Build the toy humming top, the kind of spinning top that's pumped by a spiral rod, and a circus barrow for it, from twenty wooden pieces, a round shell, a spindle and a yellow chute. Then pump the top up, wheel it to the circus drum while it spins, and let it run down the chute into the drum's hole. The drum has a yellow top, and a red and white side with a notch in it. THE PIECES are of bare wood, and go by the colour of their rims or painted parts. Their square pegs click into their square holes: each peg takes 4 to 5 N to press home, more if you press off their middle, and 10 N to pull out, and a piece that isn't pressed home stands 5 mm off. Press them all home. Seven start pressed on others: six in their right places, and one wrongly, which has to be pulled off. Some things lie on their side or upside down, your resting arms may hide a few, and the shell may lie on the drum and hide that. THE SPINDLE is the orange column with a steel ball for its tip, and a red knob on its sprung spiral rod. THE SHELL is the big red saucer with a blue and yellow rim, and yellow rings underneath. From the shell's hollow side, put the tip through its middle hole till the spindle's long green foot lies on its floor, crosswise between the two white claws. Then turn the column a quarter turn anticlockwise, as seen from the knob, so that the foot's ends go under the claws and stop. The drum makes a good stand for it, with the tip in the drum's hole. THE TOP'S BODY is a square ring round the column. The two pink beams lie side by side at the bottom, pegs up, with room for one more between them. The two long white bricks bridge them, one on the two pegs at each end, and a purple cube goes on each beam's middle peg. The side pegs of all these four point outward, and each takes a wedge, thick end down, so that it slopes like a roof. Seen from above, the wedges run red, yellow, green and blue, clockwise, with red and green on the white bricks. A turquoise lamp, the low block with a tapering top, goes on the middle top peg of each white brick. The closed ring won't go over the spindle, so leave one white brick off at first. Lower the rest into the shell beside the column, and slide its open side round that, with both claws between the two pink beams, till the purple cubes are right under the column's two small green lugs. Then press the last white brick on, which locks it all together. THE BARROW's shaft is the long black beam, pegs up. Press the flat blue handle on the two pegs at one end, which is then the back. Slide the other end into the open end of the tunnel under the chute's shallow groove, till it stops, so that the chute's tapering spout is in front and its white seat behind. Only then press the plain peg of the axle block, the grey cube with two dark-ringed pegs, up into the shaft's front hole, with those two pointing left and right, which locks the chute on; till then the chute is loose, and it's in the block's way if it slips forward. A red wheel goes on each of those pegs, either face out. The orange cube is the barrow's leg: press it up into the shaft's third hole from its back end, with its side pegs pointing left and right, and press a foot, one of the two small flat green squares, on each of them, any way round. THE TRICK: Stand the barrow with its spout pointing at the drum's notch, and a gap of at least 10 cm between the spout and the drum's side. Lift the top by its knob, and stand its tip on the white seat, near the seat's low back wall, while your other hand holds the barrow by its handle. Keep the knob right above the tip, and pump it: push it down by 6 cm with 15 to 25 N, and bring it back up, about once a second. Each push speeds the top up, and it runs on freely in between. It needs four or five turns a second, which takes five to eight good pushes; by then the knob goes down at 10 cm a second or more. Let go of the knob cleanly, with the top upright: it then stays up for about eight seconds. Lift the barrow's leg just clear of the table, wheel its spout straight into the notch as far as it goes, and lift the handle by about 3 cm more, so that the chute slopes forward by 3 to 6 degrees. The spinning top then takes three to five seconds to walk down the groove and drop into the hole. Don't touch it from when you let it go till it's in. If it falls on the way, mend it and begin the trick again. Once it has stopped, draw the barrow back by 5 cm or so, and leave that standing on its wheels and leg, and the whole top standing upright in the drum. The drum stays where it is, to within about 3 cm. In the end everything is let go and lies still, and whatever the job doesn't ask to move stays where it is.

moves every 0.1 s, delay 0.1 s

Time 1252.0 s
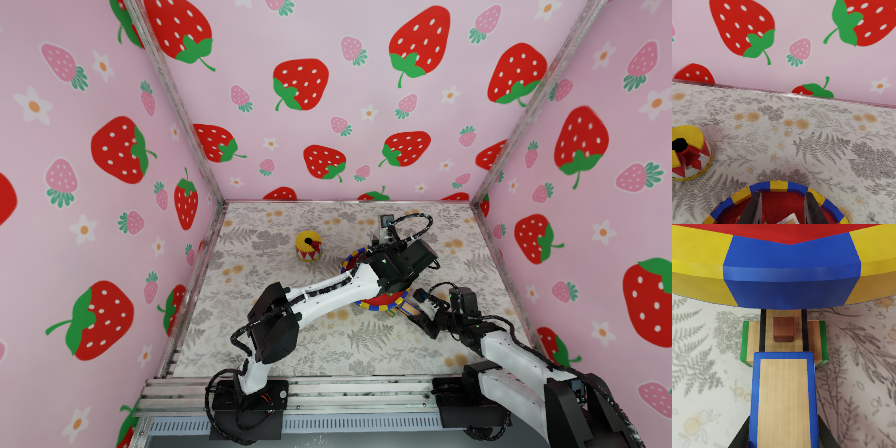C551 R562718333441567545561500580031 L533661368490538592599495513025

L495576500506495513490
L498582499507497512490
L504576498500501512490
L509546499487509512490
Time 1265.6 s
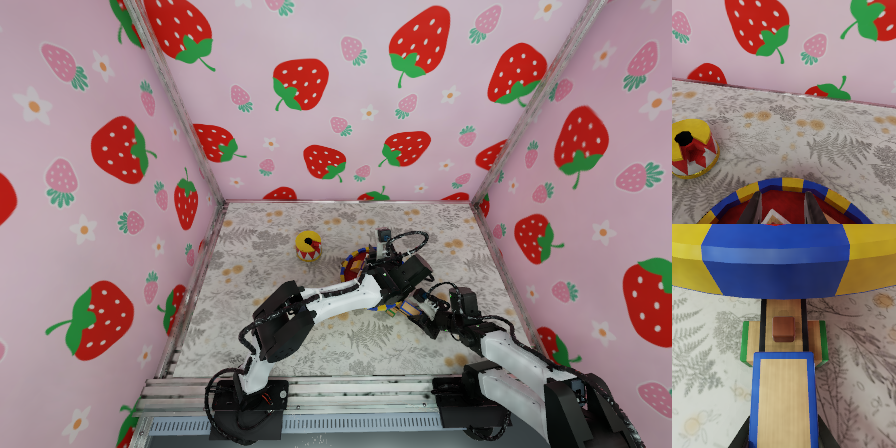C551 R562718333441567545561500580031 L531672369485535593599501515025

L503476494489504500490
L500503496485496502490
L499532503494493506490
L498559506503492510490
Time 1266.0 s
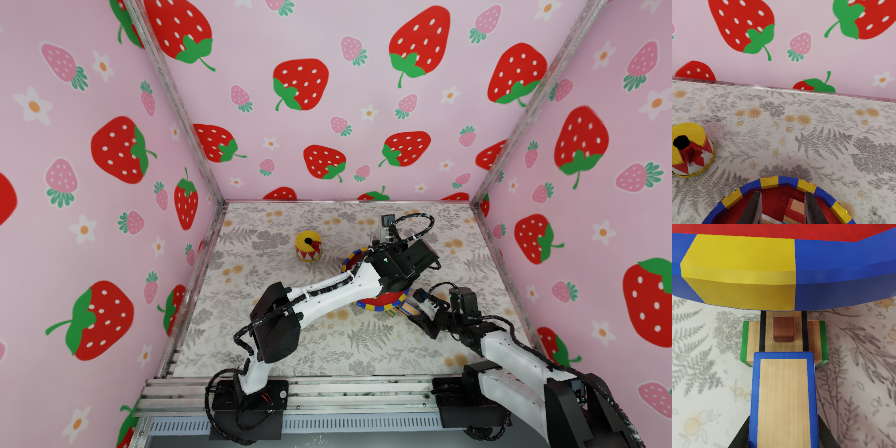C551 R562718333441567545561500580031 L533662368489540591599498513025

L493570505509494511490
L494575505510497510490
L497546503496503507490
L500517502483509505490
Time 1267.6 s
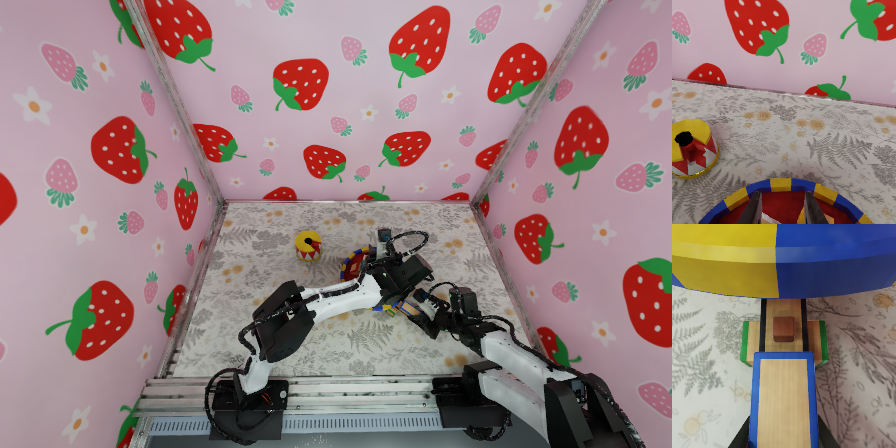C551 R562718333441567545561500580031 L531672369485535593599501515025

L502477494489504500490
L500503496485496503490
L499530503494493505490
L499556506504492509490
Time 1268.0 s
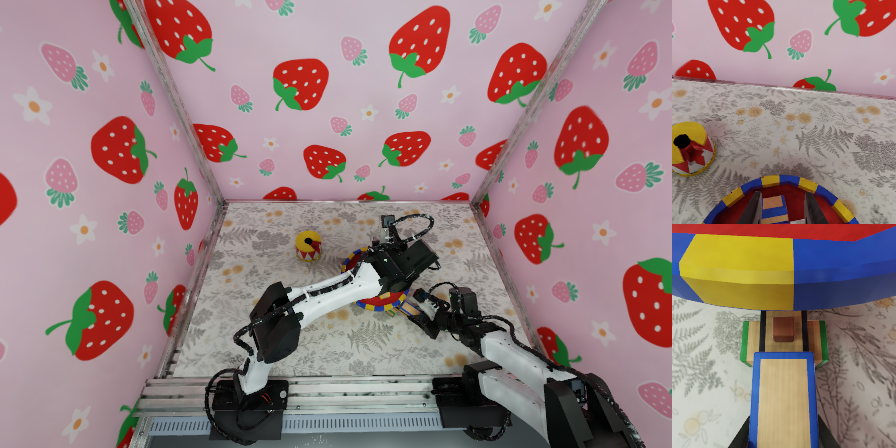C551 R562718333441567545561500580031 L533662368489541591599498512025

L493569506510494511490
L494574505510496510490
L497544503497503507490
L500515502483508504490
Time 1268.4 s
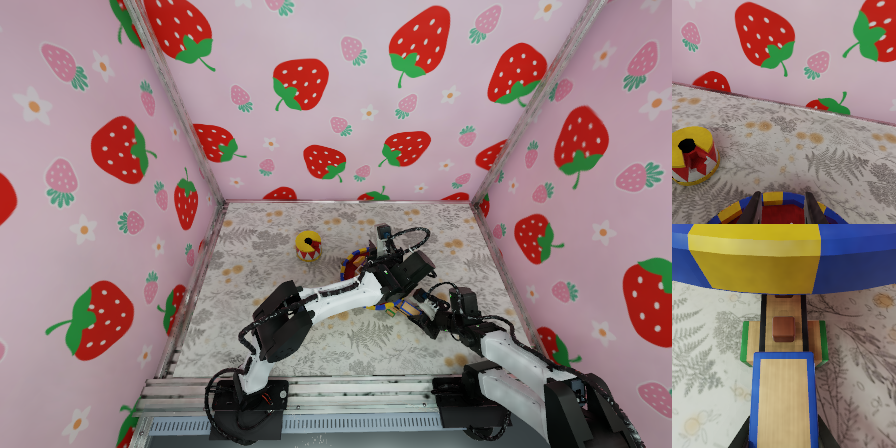C551 R562718333441567545561500580031 L529670370479525595597495522025

L509486501482513503490
L514455501490512500490
L509461501496508499490
L503475500498505500490
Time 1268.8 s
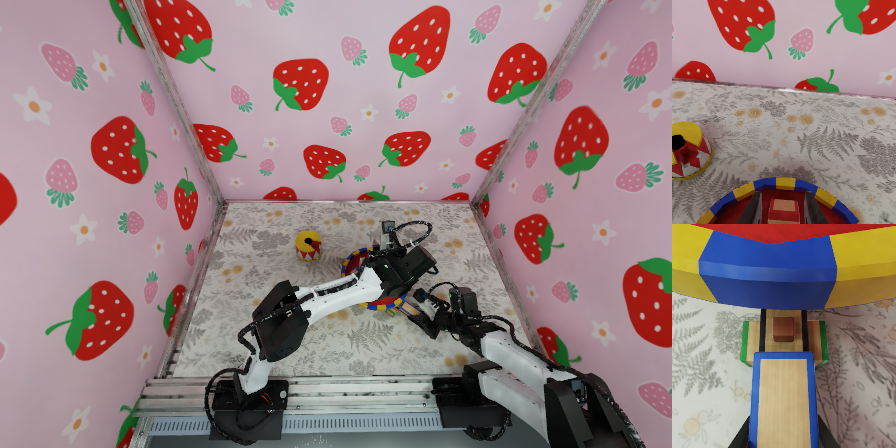C551 R562718333441567545561500580031 L533666369490537592599499512025

L498487500
L498491501
L499491501
L499490502
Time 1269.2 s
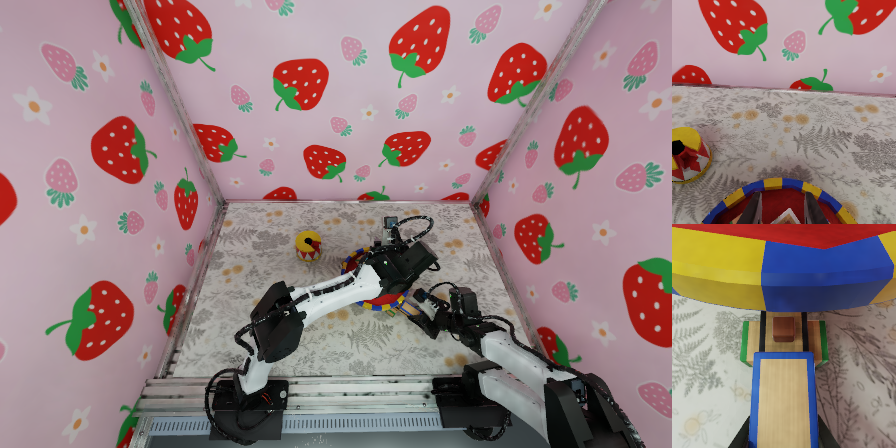C551 R562718333441567545561500580031 L534664369492539592600501508025

L499490502
L499491502
L498494502
L498498502
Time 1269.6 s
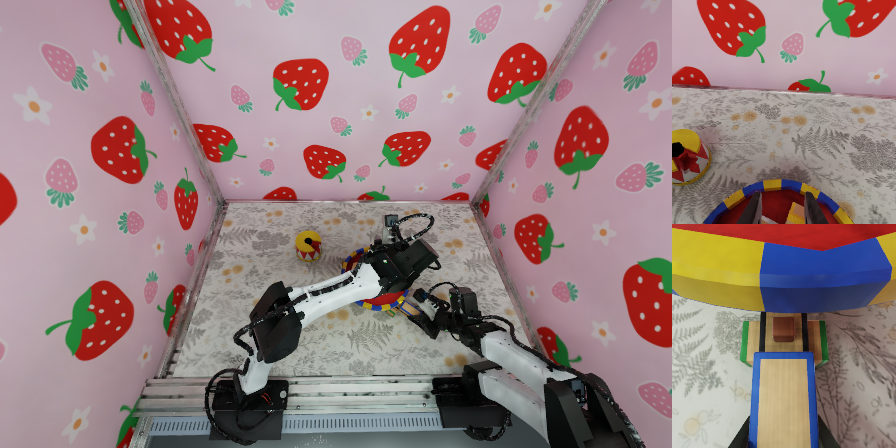C551 R562718333441567545561500580031 L534662369493538592600500508025

L498500502
L499501501
hold
hold
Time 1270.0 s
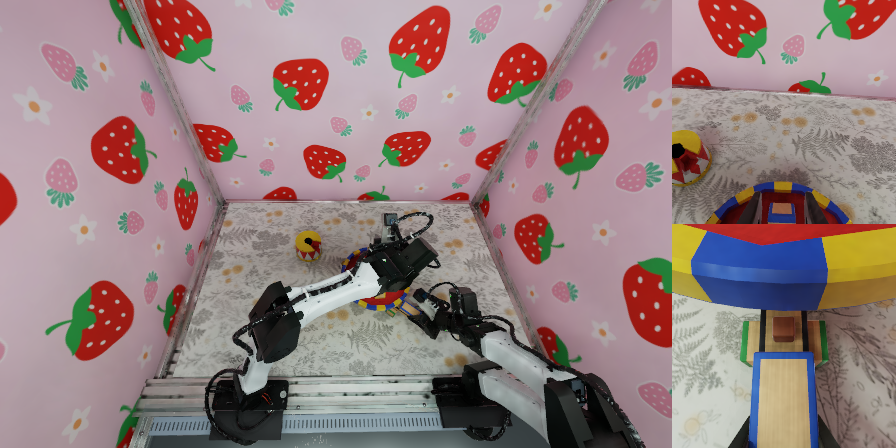C551 R562718333441567545561500580031 L534661369493538592600500508025

hold
hold
hold
hold
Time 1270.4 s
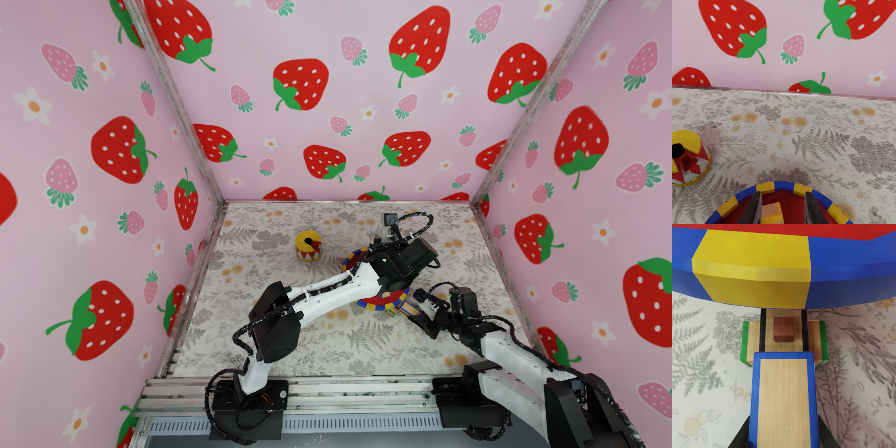C551 R562718333441567545561500580031 L533661369493538592600500508025

L497515496493495502490
L493530492486491504490
L495544497495490506490
L497559501506491508490
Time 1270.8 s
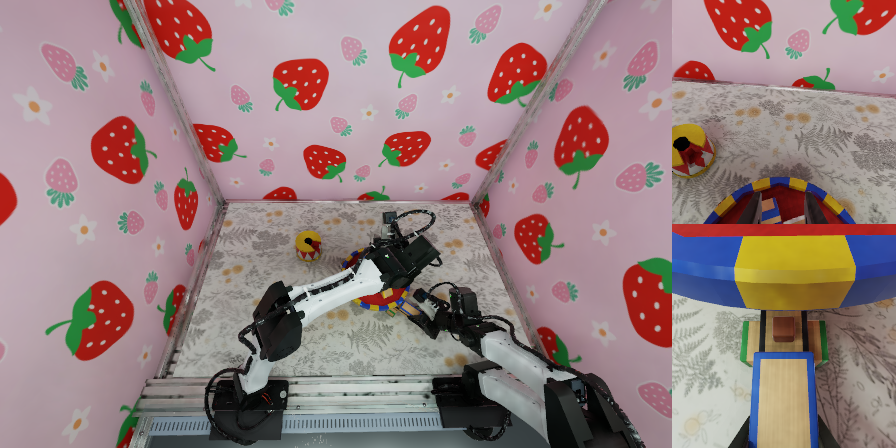C551 R562718333441567545561500580031 L533662369489543590599499513025

L494565502512494510490
L496569502513497509490
L499544499498503506490
L503518498485509503490
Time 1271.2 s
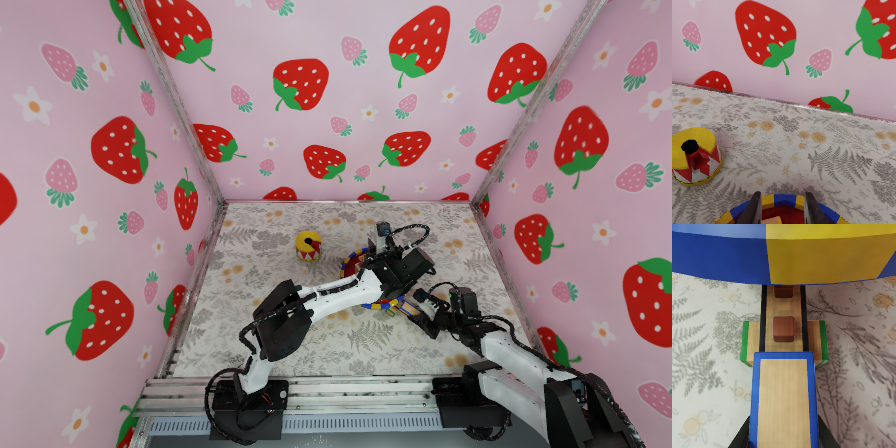C551 R562718333441567545561500580031 L529668371479527594597496523025

L509490493484513502490
L510463488491513500490
L505484489489505501490
L503512491484498504490
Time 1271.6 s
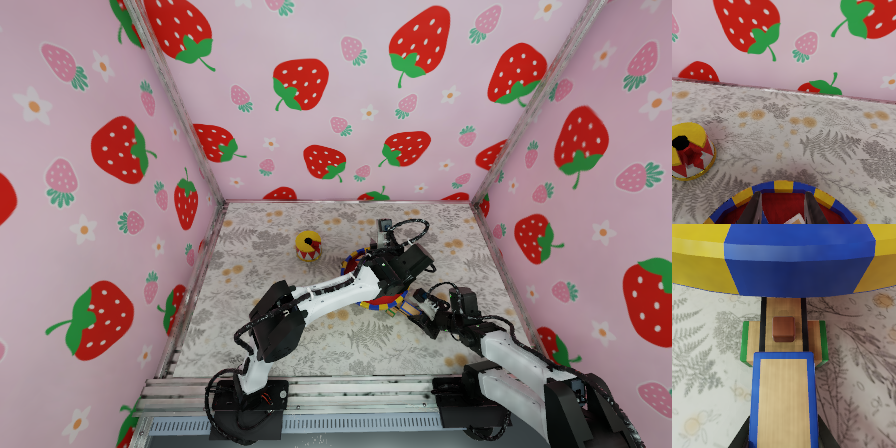C551 R562718333441567545561500580031 L531663369489537592599498513025

L503541498492494508490
L502565502503493512490
L496570501511495511490
L496574501512497511490
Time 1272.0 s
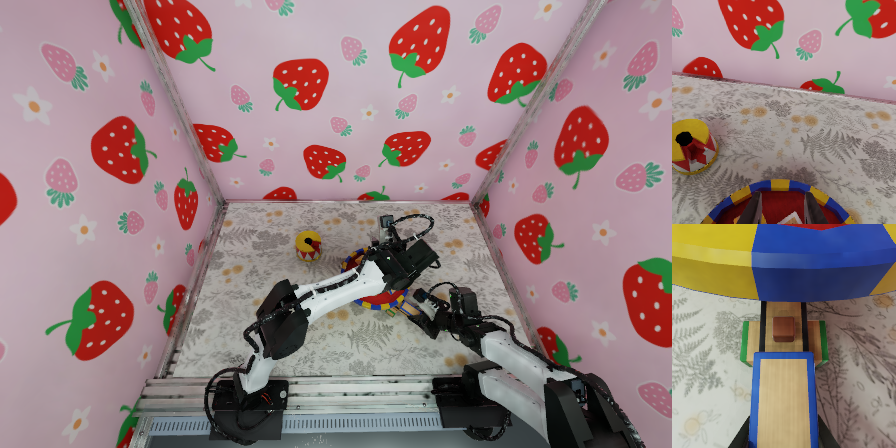C551 R562718333441567545561500580031 L530666371481533593598496521025

L500546498498504507490
L504517496484510504490
L510490491483514503490
L511461487490514501490
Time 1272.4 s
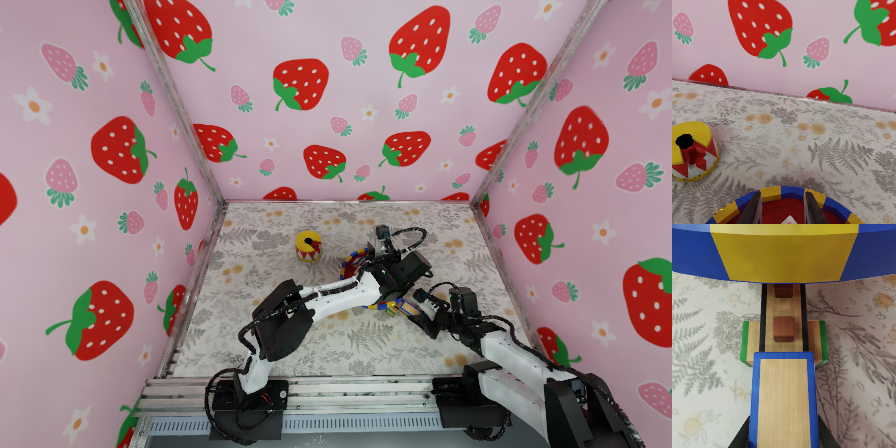C551 R562718333441567545561500580031 L530671370485534593599499517025

L506482488488505502490
L503511491484498505490
L502540498493494508490
L501565501503493511490
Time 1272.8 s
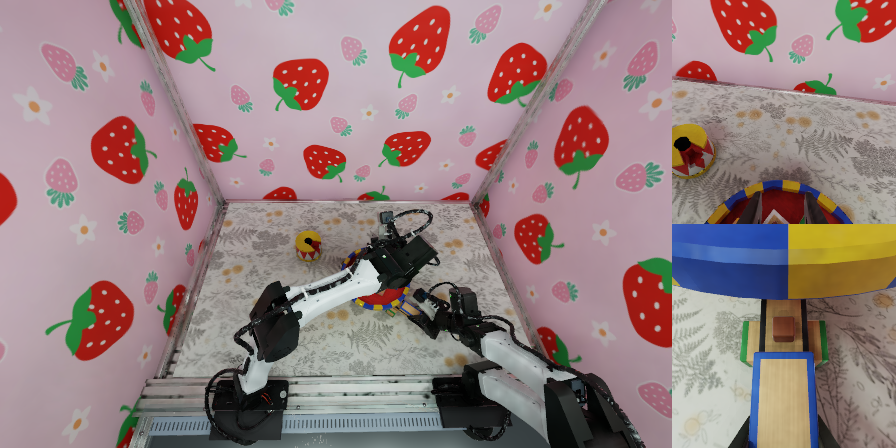C551 R562718333441567545561500580031 L532663369488542590599498514025

L496569501511495511490
L497575500511498511490
L500547498497504507490
L504517497484510504490
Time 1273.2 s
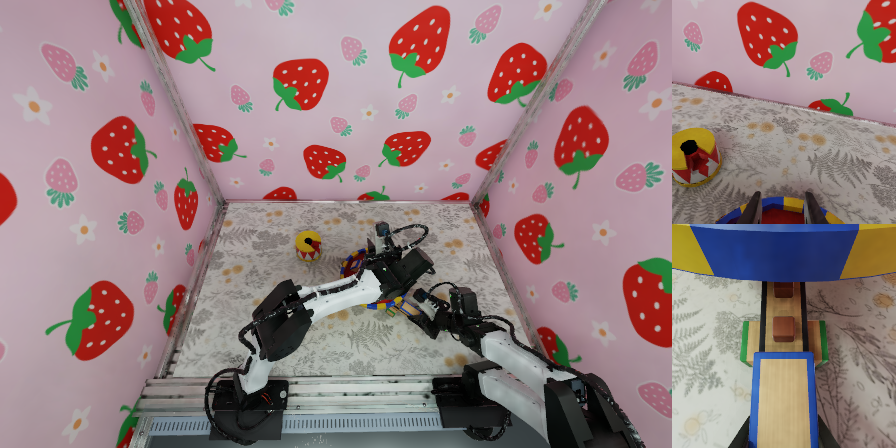C551 R562718333441567545561500580031 L528668371479526594597495523025

L509490491483514504490
L510462487490513501490
L506483488488505502490
L503513491483498505490
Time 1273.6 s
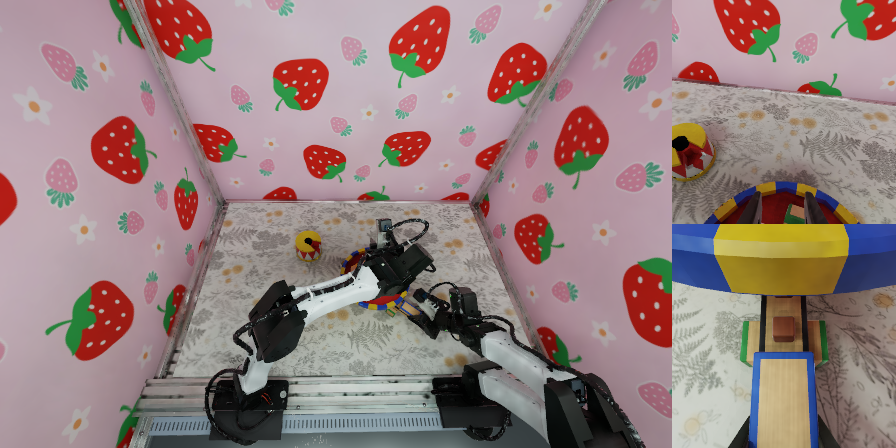C551 R562718333441567545561500580031 L531663369489538592599498513025

L503541498493494508490
L502564502504493511490
L496570501511495511490
L497576500511498511490
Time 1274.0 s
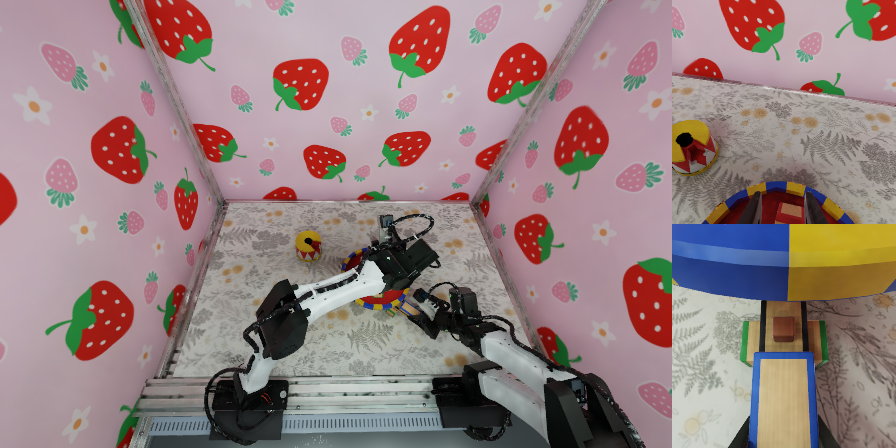C551 R562718333441567545561500580031 L530666371481532593598496521025

L500547497497504508490
L504518496484510505490
L510490491483514504490
L511462487490514501490
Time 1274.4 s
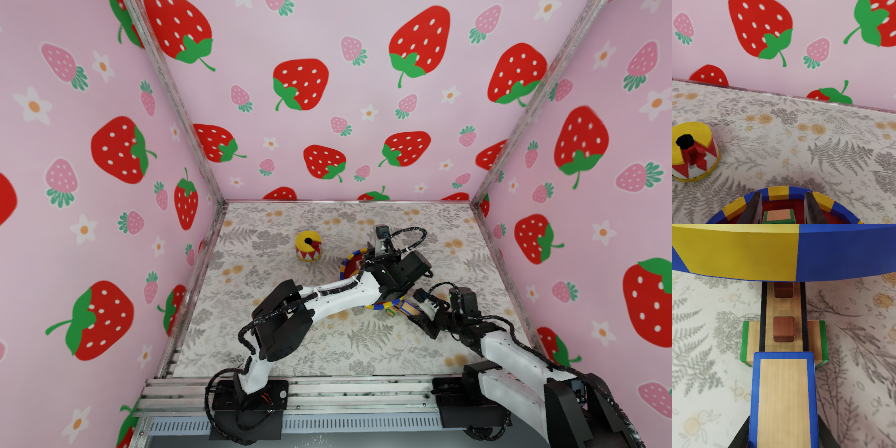C551 R562718333441567545561500580031 L530670370485534593599499517025

L506484488488505502490
L503513491483498505490
L502541498493494508490
L501565502503493512490
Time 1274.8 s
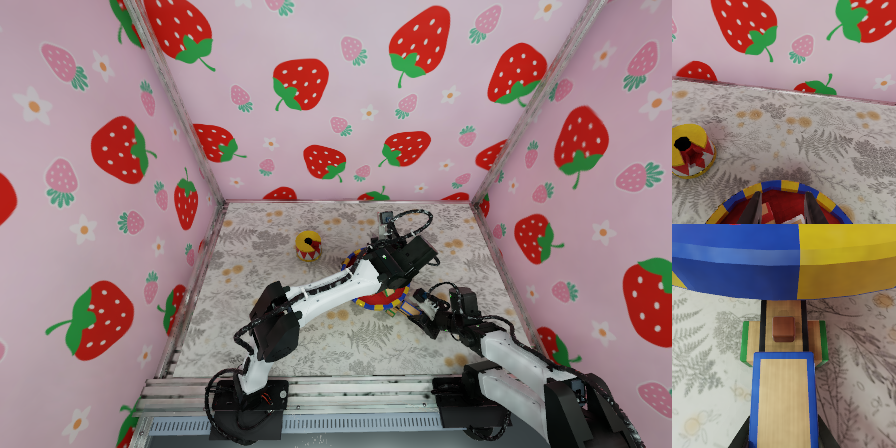C551 R562718333441567545561500580031 L532663369488542590599498514025

L496568501511495511490
L497575500511498511490
L500546497497504507490
L504517496484510504490
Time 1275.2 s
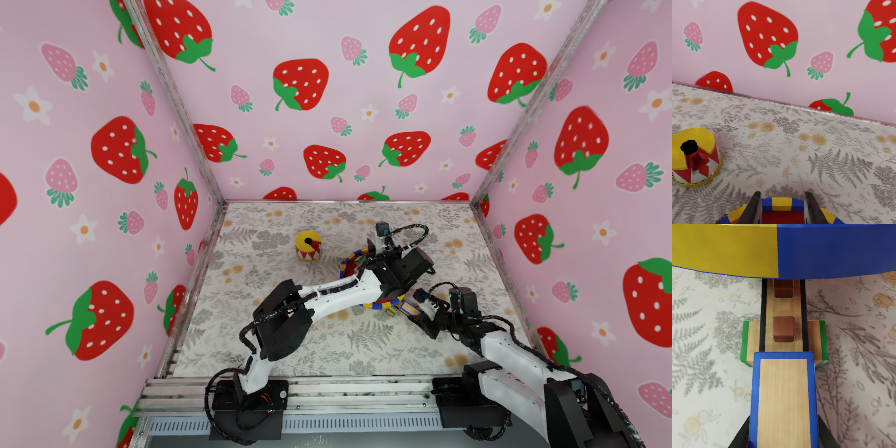C551 R562718333441567545561500580031 L528669371479526594597495523025

L510489491483514503490
L511461487490514500490
L505483488488505502490
L503513490483498505490
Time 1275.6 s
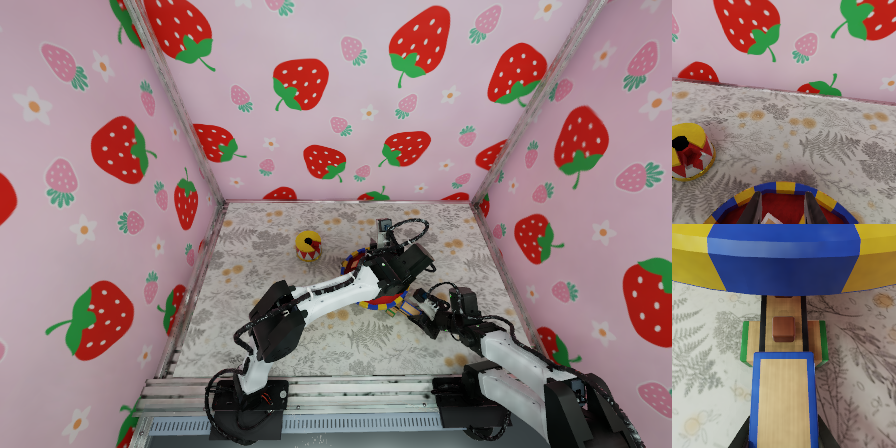C551 R562718333441567545561500580031 L531662369489537592599497513025

L503543497492494509490
L502564502504493511490
L495568501511495511490
L497574500512498510490
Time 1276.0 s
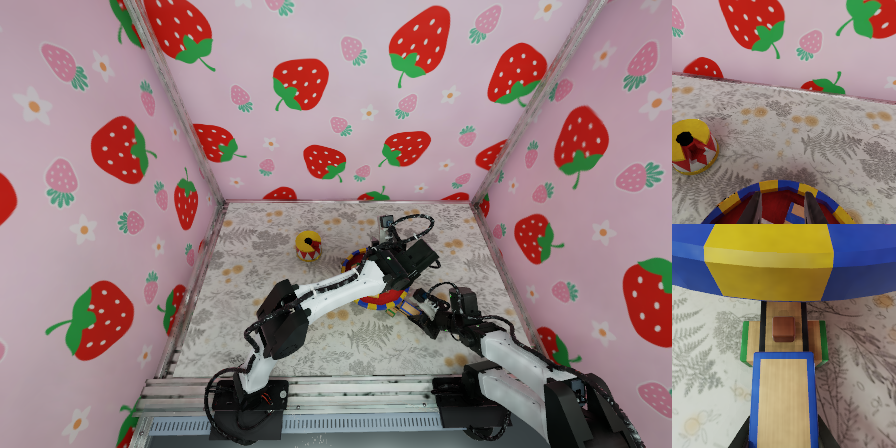C551 R562718333441567545561500580031 L531665370483536592598497519025

L500545498498504507490
L504516497484510504490
L513487496483514503490
L518459495490513501490
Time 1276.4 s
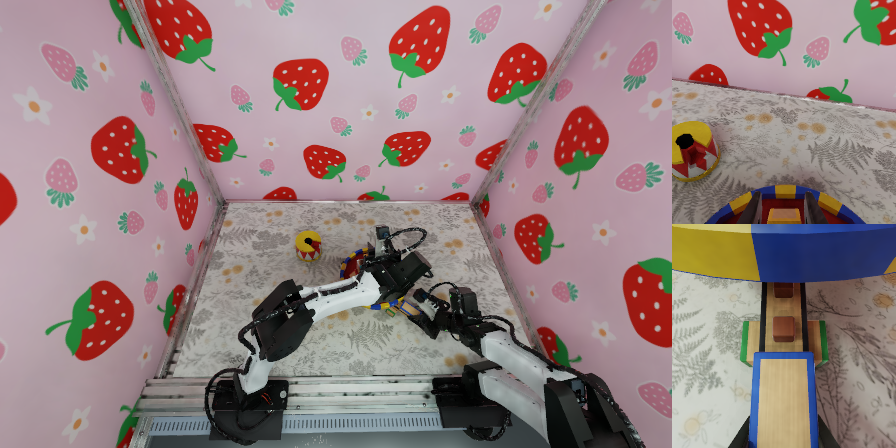C551 R562718333441567545561500580031 L530670370485534593599499517025

L512467495495510501490
L506484494496507502490
L502500495497504504490
L503506496497503504490
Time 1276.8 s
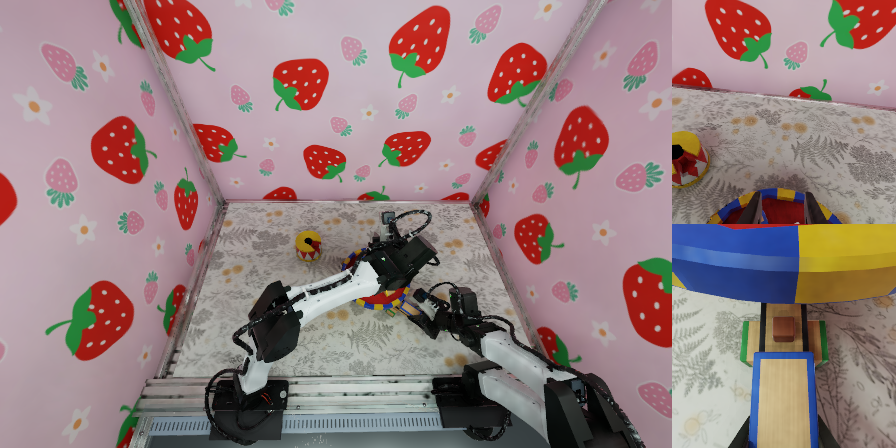C551 R562718333441567545561500580031 L533660370491537593599497511025

L503505497498502503490
L503504497
L503503498
L502502499
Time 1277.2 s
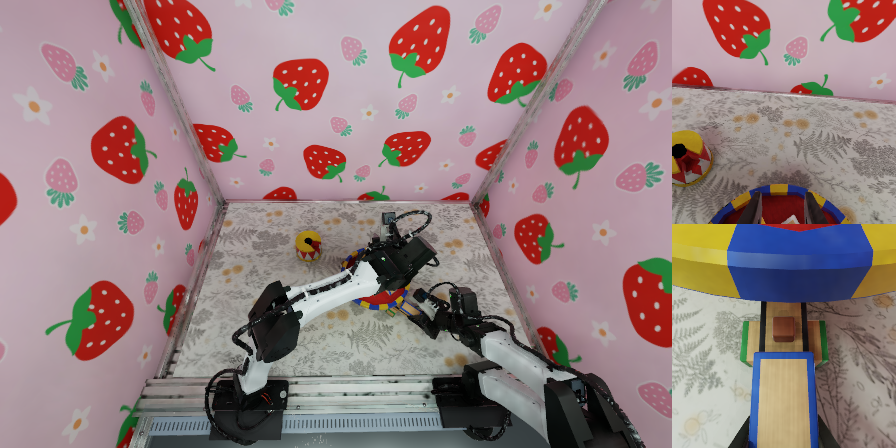C551 R562718333441567545561500580031 L532661370492538592600499509025

L502502500
L502502500
L502502500
L502502500
